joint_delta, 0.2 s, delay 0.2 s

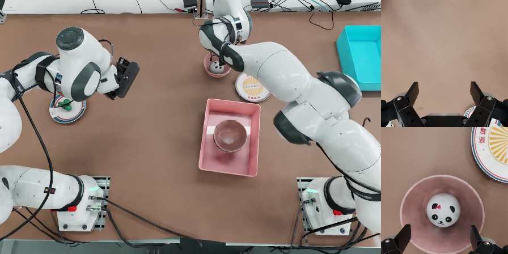R joints 60 57 -41 -67 36 112 93, 614 -81 113, -1 -1 -100, -96 -29 1, 83. L joints -8 -24 -21 -149 -12 138 96, 393 302 253, 17 -8 -98, -87 45 -19, 88. Camera -44 25 1046, 32 2 -95, 1 -100 -2

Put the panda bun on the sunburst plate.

R494528510501514525496499 L500500500500500500499501
